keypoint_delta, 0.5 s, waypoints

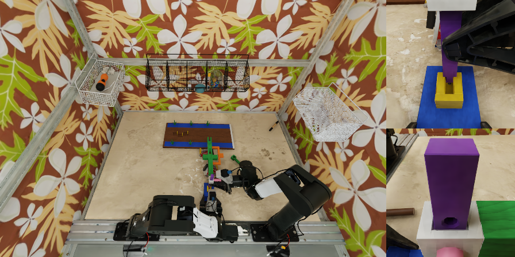R 98 801 306, -97 25 2, 2 1 100, 14. L 87 854 254, 2 39 92, 100 2 -4, 51. Camera 874, 1 78 63, 100 -1 0

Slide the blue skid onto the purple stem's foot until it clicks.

R496500500501500518501500490 L500500499461498502542500499
